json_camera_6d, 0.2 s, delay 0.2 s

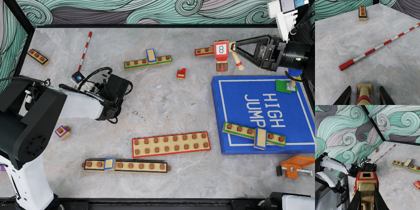R 186 -137 514, -94 -23 25, 32 -38 87, 21. L -255 -44 797, -63 -30 72, 66 -69 30, 43. Camera 717, 0 -45 -89
{"right": {"position": [0.186, -0.137, 0.514], "rotation": [0.106, -0.896, -0.430, 0.323, -0.378, 0.867], "gripper": 0.021}, "left": {"position": [-0.255, -0.044, 0.797], "rotation": [-0.406, -0.661, -0.631, 0.662, -0.688, 0.296], "gripper": 0.043}}

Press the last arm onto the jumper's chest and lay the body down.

{"right": {"position": [0.186, -0.138, 0.514], "rotation": [0.106, -0.896, -0.430, 0.323, -0.378, 0.867], "gripper": 0.008}, "left": {"position": [-0.256, -0.035, 0.808], "rotation": [-0.386, -0.690, -0.612, 0.670, -0.666, 0.328], "gripper": 0.042}}
